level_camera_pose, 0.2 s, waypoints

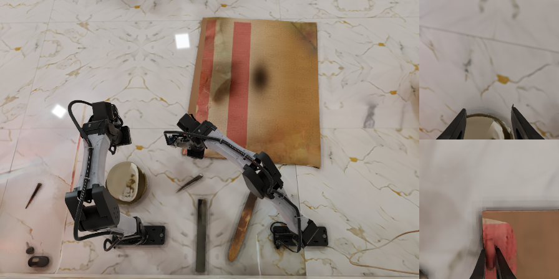R -99 1090 336, -27 96 -1, 14 5 99, 10. L -366 982 358, -5 97 24, 99 1 17, 49. Camera 1112, -3 94 34, 100 3 0
R475772334473596499514505599010 L409746339495597524599501517049

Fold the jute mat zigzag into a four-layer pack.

R475775335474597499514504599000 L409746339495597524599501517051
